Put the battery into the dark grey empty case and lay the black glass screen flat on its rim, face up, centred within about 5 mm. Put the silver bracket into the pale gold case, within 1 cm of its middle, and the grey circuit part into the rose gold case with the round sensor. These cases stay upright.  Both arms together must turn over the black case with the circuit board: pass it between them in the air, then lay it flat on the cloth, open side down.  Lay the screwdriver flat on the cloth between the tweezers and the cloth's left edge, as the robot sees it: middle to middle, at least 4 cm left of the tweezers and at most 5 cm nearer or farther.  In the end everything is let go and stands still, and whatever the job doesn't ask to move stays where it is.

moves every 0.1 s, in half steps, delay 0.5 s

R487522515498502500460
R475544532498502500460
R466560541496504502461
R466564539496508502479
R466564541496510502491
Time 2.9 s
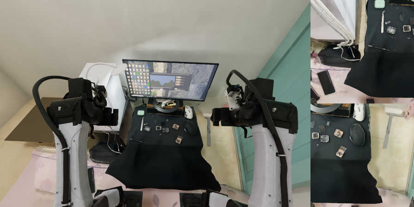C551 R569621329501585553600499499092 L446624332501587549600500497092

R468566541494512501500
R468566541494514501500
R468566541494514501500
R468564541494512501500
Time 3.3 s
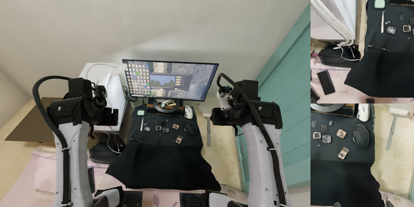C551 R563629335499586552600499502033 L446624332501587549600501497092

R468566541496512500500
R468566541496512500500
R466566539494512499500
R468566541494512501500
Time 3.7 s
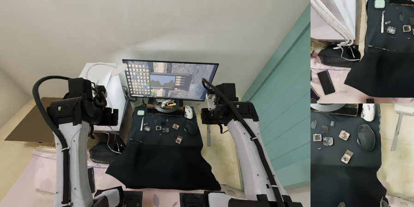C551 R557640343500587549600500500033 L446624332501587549600501497092

R466568541496512502500
R466568541496512500500
R464568539494510499500
R466570541494510499500
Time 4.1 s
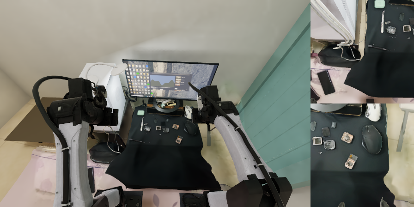C551 R552650349501588547600499498033 L446624332501587549600501497092

R466568541496512500500
R466566541496512500500
R464564543496510500500
R464560547498510502500
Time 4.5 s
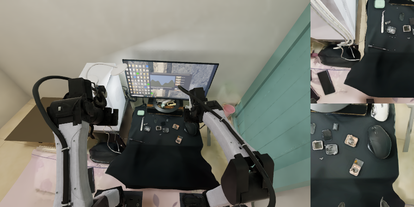C551 R545661356502589545600500496033 L446624332501587549600501497092

R463552555502510502500
R461546559504510502500
R461546559502510500500
R461550557502512500500
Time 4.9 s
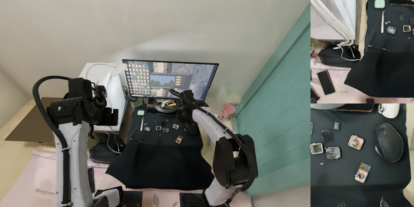C551 R540674362504592540600499493033 L446624332501587549600501497092

R461552559502512500500
R463552557502512502500
R465554557502512502500
R465556555502512502500
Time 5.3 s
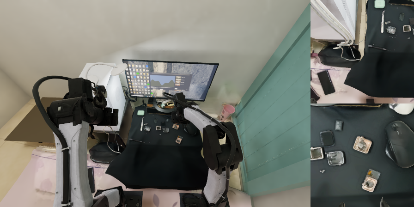C551 R534686368505593536600499491033 L446624332501587549600501497092

R467554553502510502500
R474536542502508500500
R478528538502508500500
R481522536504508500500
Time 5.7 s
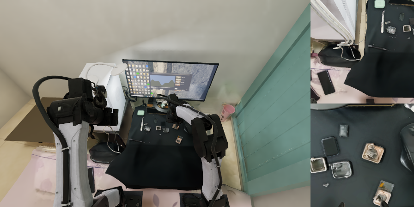C551 R529698374506595532599498488033 L446624332501587549600501497092

R483524531502508500500
R486526523500508500500
R488522519500506500500
R488516519
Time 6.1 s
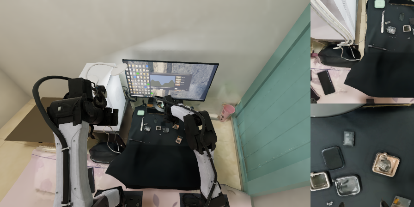C551 R525708380506595529599498484033 L446624332501587549600501497092

R488514517
R486512517500504500500
R486514517
R486514517
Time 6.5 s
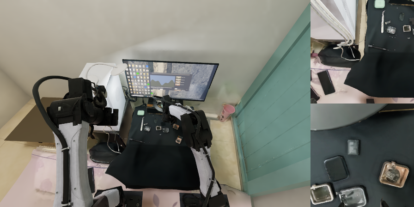C551 R523712384507596528598498482033 L446624332501587549600501497092

R489510511
R491504509
R489500509
R489498509
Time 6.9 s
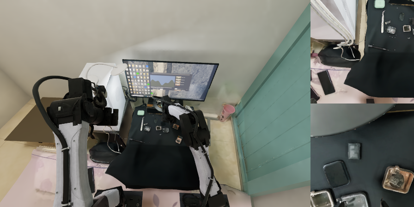C551 R523715385507596527598498481033 L446624332501587549600501497092

R489498509
R491498509
R493500507
R498502504
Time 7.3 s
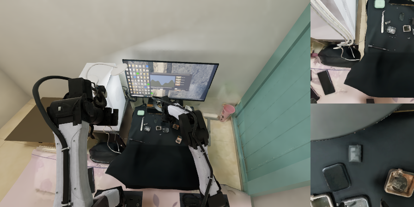C551 R523716386507596527598498481033 L446624332501587549600501497092

hold
hold
hold
hold
hold
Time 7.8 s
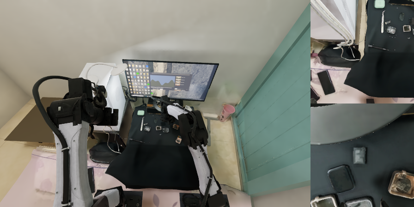C551 R521716387507596528598499480033 L446624332501587549600501497092

hold
R502500522502502500500
R502502542
R507512551
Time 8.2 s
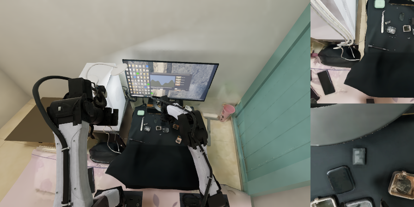C551 R521716387507596528598498480033 L446624332501587549600501497092

R514522545502504500500
R517534534
R522540528
R522538518
R521534510
R518528506
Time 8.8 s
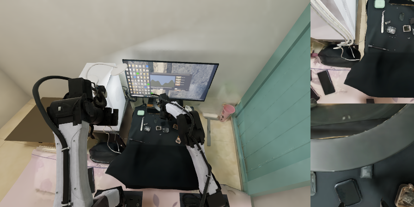C551 R519718394507595529598499480033 L446624332501587549600501497092

R515522507
R515516507
R518520502498500500500
R518524498
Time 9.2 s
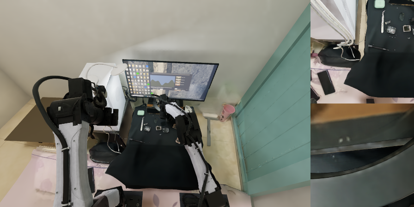C551 R520725396508596528598498478033 L446624332501587549600501497092

R520528498
R518520500498500500500
R518518498
R518522496496500500500
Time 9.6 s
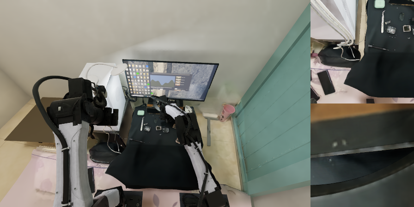C551 R520727397507595529598499478032 L446624332501587549600501497092

R518520496
R518516496
R516510499
R516510499
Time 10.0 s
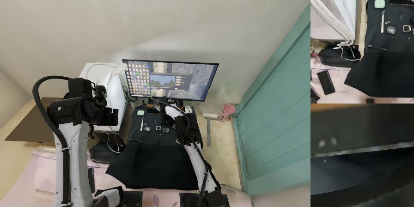C551 R520729396508596528598499478032 L446624332501587549600501497092

R516510499
R516510499
R516510499
R516510499
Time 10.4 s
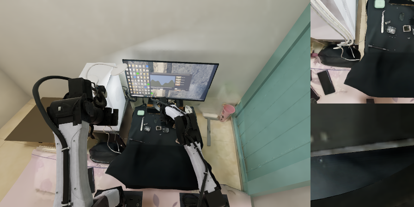C551 R521730396508596528598498478032 L446624332501587549600501497092

R516508499
R516510499
R516510499498502498480
R516510499498502498480
R514508497498500498490
R512508497
R510508497
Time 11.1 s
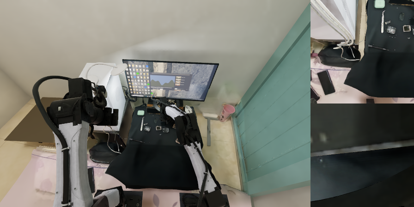C551 R521730396507596527598499479032 L446624332501587549600501497092

R507510495
R501480506504500500506
R496452518508500503500
R494434524512500503500
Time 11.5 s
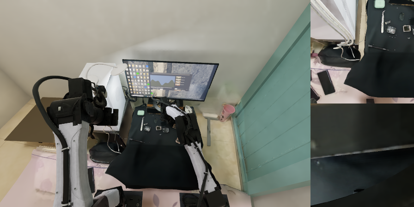C551 R522730396507596528598499478017 L446624332501587549600501497092

R491416529516500503500
R491392531518500506500
R489368535520500506500
R487346537524500506500
R483362537523500508500
R483362535521500508500
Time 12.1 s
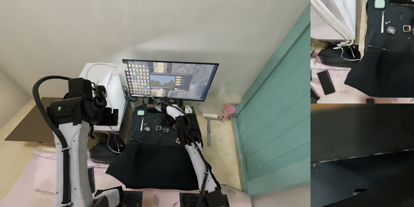C551 R523730397508596528598499478017 L446624332501587549600501497092

R486378497516492505500
R485380470514484505500
R485386467514482505500
R480402456514480505500
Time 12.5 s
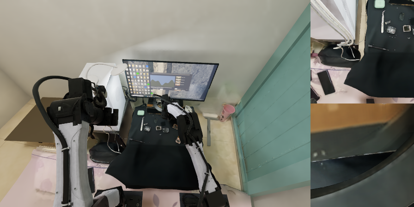C551 R523723398508595530597499478017 L446624332501587549600501497092

R475428442509478507500
R478446438505480507500
R473462445503482506500
R468474449503482506500
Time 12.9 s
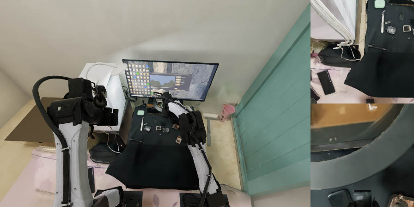C551 R524713394507594532598499481017 L446624332501587549600501497092

R467486445501482506500
R467490447499482506500
R467474467503486508500
R468470477505486511500
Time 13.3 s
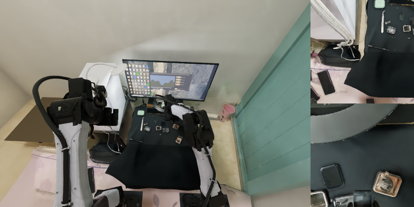C551 R526711385506594532599498487017 L446624332501587549600501497092

R467468483509486511500
R468470481507486511500
R467472483505486509500
R465468489507488509500
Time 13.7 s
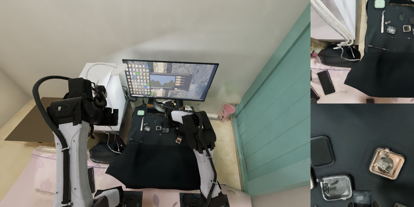C551 R527718374507596527600495493017 L446624332501587549600501497092

R464464495509488511500
R464464495507490511500
R466462497507490511500
R466462499509490511500
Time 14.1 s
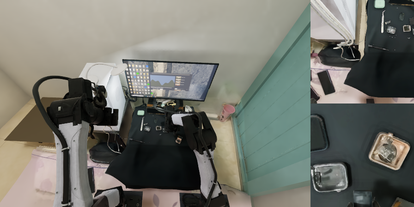C551 R528721370506596526600495496017 L446624332501587549600501497092

R466464497509490511500
R466460501509490511500
R463454507509492511500
R463450511509492511500
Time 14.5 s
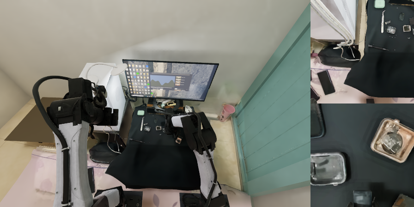C551 R528724367506597525600494499017 L446624332501587549600501497092

R465450511511494511500
R465450513511494511500
R465450513511494511500
R469456511509494509500
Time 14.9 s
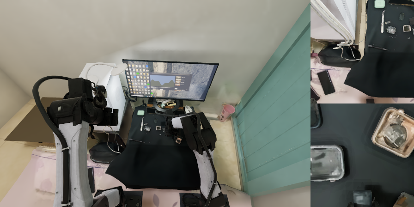C551 R528726365506597524600494500017 L446624332501587549600501497092

R481472506505496507500
R494490501
hold
hold
hold
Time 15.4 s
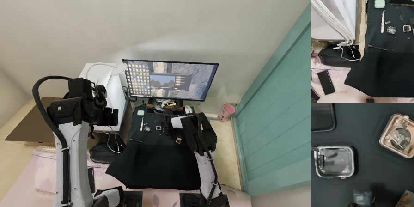C551 R524721366502596528600497503017 L446624332501587549600501497092

hold
hold
R492500519502500500500
R481498536
